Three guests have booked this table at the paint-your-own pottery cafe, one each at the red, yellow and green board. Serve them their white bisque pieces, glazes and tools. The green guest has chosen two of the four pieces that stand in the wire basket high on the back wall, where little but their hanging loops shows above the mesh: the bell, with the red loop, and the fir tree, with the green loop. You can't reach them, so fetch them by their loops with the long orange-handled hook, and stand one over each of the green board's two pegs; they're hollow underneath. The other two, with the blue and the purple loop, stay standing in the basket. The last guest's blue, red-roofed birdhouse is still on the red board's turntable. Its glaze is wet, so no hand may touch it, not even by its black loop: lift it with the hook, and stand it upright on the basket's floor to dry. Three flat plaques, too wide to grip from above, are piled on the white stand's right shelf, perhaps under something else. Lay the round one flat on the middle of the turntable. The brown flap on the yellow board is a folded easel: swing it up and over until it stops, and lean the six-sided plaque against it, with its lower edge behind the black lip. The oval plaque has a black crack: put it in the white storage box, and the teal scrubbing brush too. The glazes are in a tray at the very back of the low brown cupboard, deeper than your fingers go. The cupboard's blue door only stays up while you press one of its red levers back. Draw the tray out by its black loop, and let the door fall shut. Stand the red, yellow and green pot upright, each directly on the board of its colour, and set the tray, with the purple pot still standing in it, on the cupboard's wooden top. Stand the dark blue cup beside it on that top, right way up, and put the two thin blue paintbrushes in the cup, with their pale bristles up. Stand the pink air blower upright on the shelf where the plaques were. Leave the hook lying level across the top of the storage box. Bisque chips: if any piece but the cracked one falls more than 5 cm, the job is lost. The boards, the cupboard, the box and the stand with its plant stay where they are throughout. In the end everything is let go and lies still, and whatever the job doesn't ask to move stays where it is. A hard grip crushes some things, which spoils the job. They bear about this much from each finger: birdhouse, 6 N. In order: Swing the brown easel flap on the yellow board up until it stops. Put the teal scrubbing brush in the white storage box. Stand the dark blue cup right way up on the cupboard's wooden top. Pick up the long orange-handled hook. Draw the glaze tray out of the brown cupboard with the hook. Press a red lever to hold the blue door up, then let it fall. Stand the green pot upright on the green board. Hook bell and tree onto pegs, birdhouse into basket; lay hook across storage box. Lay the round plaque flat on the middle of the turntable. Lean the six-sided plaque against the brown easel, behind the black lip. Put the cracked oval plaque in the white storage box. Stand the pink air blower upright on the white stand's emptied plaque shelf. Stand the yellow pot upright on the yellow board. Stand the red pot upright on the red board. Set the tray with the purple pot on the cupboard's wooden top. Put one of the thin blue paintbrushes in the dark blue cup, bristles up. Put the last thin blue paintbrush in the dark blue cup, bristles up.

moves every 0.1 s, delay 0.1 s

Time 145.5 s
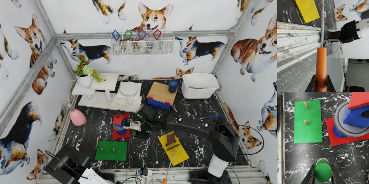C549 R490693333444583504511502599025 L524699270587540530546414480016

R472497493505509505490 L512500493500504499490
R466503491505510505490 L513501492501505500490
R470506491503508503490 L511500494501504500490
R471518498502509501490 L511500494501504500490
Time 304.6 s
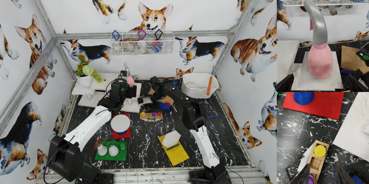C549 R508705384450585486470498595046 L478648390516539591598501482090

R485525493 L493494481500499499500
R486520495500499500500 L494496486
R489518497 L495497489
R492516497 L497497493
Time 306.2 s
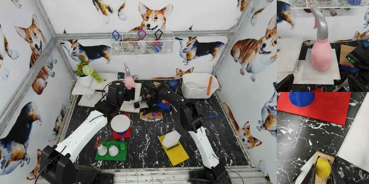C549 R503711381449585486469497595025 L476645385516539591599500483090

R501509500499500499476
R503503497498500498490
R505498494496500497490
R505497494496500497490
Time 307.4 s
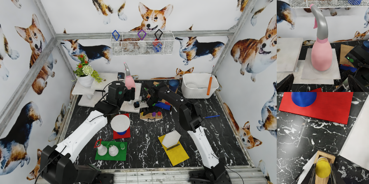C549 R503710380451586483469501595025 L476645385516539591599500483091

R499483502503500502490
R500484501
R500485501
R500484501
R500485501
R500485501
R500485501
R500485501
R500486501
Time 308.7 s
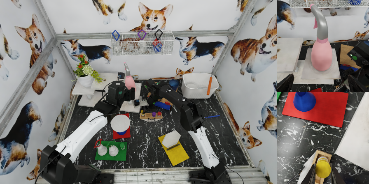C549 R503705381450585486469498595025 L476645385516539591599500483091

R500503500
R500503500
R500503500
R500503500
R500503500
R500502500
R500503500
R500502500
R502498495
R504493491
R510479477
R513461467502499501490
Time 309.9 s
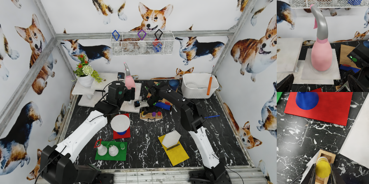C549 R505707377452586482469502595025 L476645385516539591599500483091

R514453463504498502490
R512455465505498503490
R513467466503499502490
R510484476
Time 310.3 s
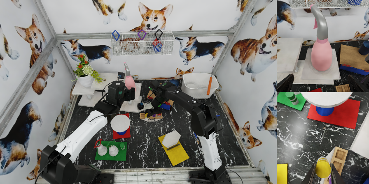C549 R510693365451585484467499595025 L476645385516539591599500483091

R510488476
R512487473501499500490
R516483465
R511482474
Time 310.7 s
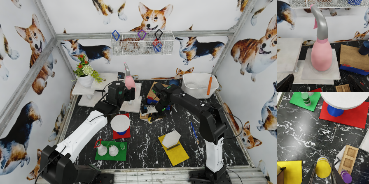C549 R515690355452586482467501594025 L476645385516539591599500483091

R512484474
R515489471500500500490
R520491464
R515490471
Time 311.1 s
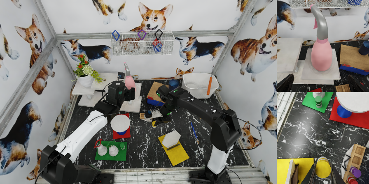C549 R519686347451586483466500594025 L476645385516539591599500483091

R516490470500499500490
R518494468
R523497462
R517496471
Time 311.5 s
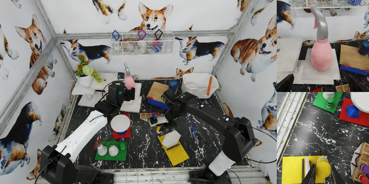C549 R525683337451585483466499594025 L476645385516539591599500483091

R519500474501499501490
R523507475502498502490
R526511474502498502490
R525515480503498503490
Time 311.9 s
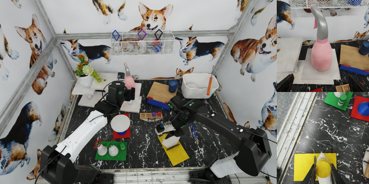C549 R534685325452586482464500593025 L476645385516539591599500483091

R524519486503498504490
R525527486502498503490
R515518491502498503490
R513519493503498504490
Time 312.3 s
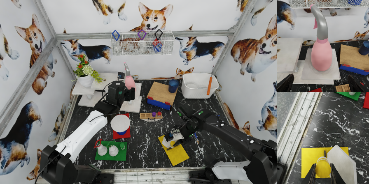C549 R542691320452586483465499594025 L476645385516539591599500483091

R513522495503499504490
R517528493501500503490
R515529494
R510527498502499503490
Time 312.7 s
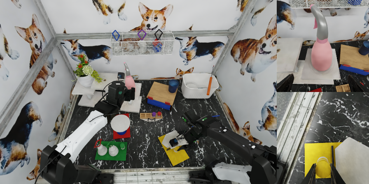C549 R549700317451586484466499594025 L476645385516539591599500483091

R505520500502499503490
R501517501502499503490
R499515502501499503490
R500516500
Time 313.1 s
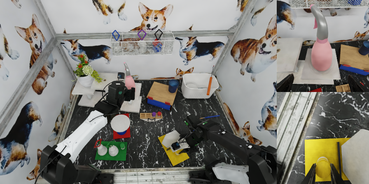C549 R552708316451586485467498594025 L476645385516539591599500483091

R499516500
R498513499
R498511500498500502490
R498508500
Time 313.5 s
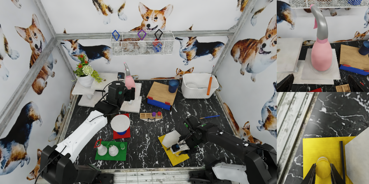C549 R552711316451586485467498594025 L476645385516539591599500483091

R499509498
R501512496497499500490
R502512495
R503512495497499499490
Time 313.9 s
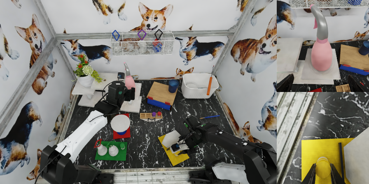C549 R551711316448584484468498595025 L476645385516539591599500483091

R504512495498499498490
R504512495498499498490
R504512495498499498490
R504511495498499497538
R504510496499499497538
R504509497499499497530
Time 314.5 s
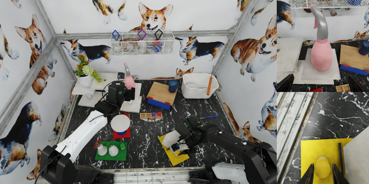C549 R551712316449584484468498595046 L476645385516539591599500483091

R501503499
hold
hold
hold
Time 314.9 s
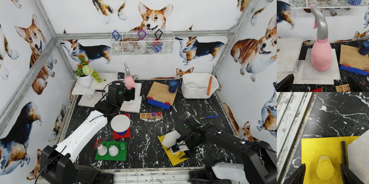C549 R552714315450585484467499594062 L476645385516539591599500483091

hold
hold
hold
hold
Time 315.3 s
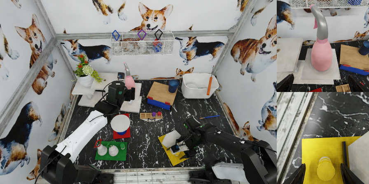C549 R552714315450585483467499594062 L476645385516539591599500483091

R504494498499499499500
R508489496498498499500
R511483498
R512478502
R511474504500501502500
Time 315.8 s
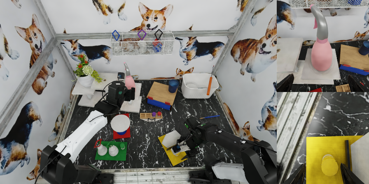C549 R554712314452585481465502594062 L476645385516539591599500483091

R510473505500503504500
R512471508501508506500
R514469511502512508500
R515468519504516510500
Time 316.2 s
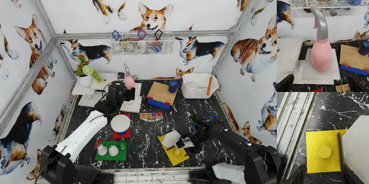C549 R559705318448584487473499596062 L476645385516539591599500483091

R514468526505517511500
R508475521504513510500
R505479526505512510493
R504482532504513511492
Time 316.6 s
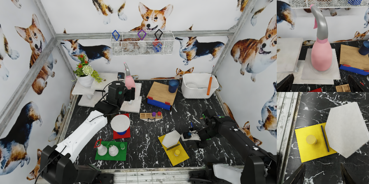C549 R564699325442581500489493599060 L476645385516539591599500483091

R505482538505515511495
R504483546506516511495
R501484549507516512500
R500485552506517512500
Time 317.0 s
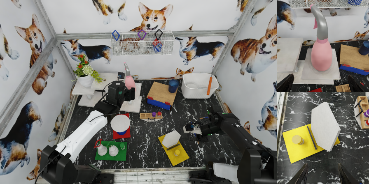C549 R566696337436576511505489599051 L476645385516539591599500483091

R497487554506517513495
R493487556507516514495
R490487556507516515500
R484491555507515516500
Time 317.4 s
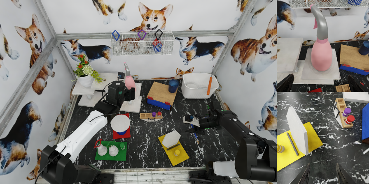C549 R565696350432570523521488597046 L476645385516539591599500483091

R477495552506515517500
R478497540505511515500
R476501536503512515500
R474501538504512515500
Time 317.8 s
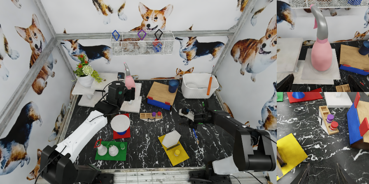C549 R560698360429562532532489594046 L476645385516539591599500483091

R479498531504510513500
R479499529504510513500
R480498529504510513500
R482499523504508511500
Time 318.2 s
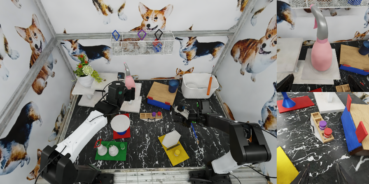C549 R553702367426555538541493591046 L476645385516539591599500483091

R483500521503508510500
R486497520504508509500
R487497518504506508500
R489498515504506507500
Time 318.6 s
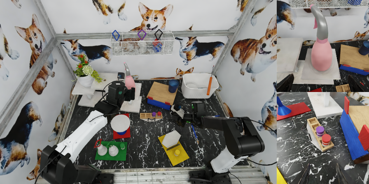C549 R547705371424550541546498589046 L476645385516539591599500483091

R491497514504506506500
R492497513504506506500
R495495511504505505500
R495495511504504505500
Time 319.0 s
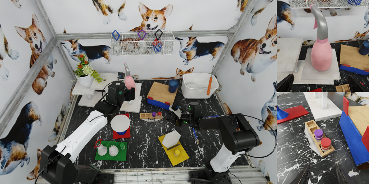C549 R544707372423547544549500587046 L476645385516539591599500483091

R495495510504504505500
R493497509503503505500
R494498507502503504500
R496497506502502503500
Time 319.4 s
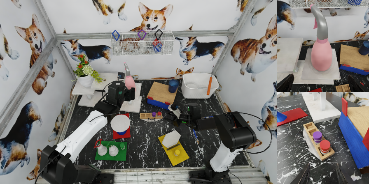C549 R542708374423544545551502586046 L476645385516539591599500483091

R498496506503502502500
R499496505503502502500
R499495505503502502500
R500495505503502502500
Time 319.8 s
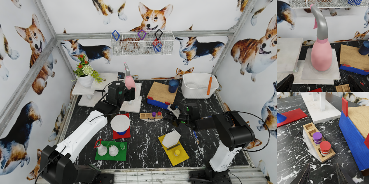C549 R541708374422544545552502586046 L476645385516539591599500483091

R500496504503501502500
R500496504503501502500
R501497503
R501497503
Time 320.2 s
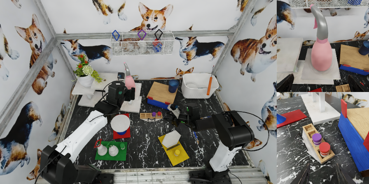C549 R541708375422542546552502585046 L476645385516539591599500483091

R501498502
hold
hold
hold
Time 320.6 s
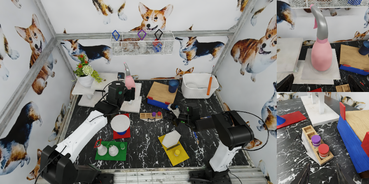C549 R541707375422541547552501585046 L476645385516539591599500483091

hold
R496500505500501500500
R491500510501501500500
R487502515
R481501518503501500500
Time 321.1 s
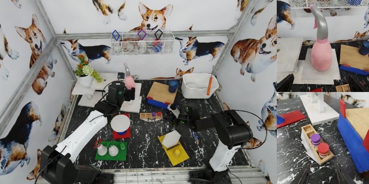C549 R540709376422542547553502585046 L476645385516539591599500483091

R479500519504500500500
R479500518504500500500
R482500516503500500500
R484499514
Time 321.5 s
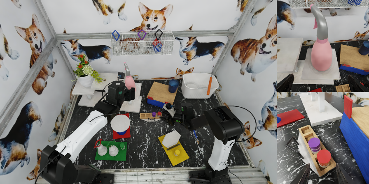C549 R534712379422542546552502586046 L476645385516539591599500483091

R488499511502500501500
R490500508
R493498507
R494495506
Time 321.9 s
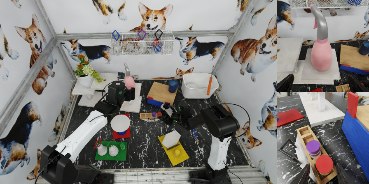C549 R531714380422543546551503586046 L476645385516539591599500483091

R495493506
R496493506
R496494506
R496494506
R496495505502500500460
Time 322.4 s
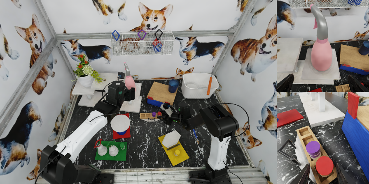C549 R531714381422542546552502586046 L476645385516539591599500483091

R498496504501500500460
R499499502500500499475
R500500500500500499476
R500500500500500499476
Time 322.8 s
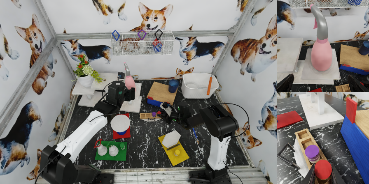C549 R530713382422541547552501586025 L476645385516539591599500483091

hold
R501497497498499499490
R501494495496499499490
R501483497498499499490
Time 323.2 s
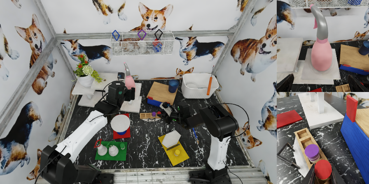C549 R530713382422542546552502585025 L476645385516539591599500483091

R500473497500499500490
R500471500
R499474502504499501490
R499484501503499501490
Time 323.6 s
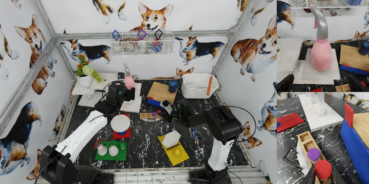C549 R530708382422543546552502585025 L476645385516539591599500483091

R500490499
R500491499
R500490499
R500490499
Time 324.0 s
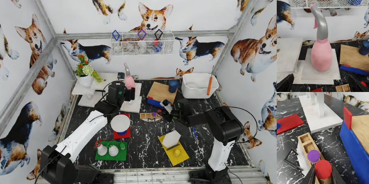C549 R530708382422543546552503585025 L476645385516539591599500483091

R500490499
R500491499
R500493499
R500498499
hold
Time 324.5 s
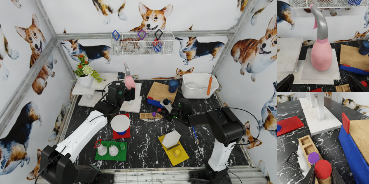C549 R530705382422542547552501586025 L476645385516539591599500483091

R500501498
hold
R501502499
hold
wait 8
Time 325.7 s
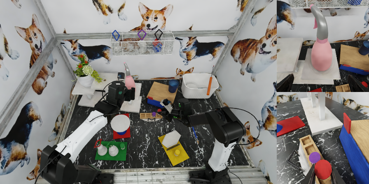C549 R530705382422542546551501586025 L476645385516539591599500483091

R498498498497501499490
R496495496495502498490
R480480497497501499490
R464465499500500500490
R453468501502498501490
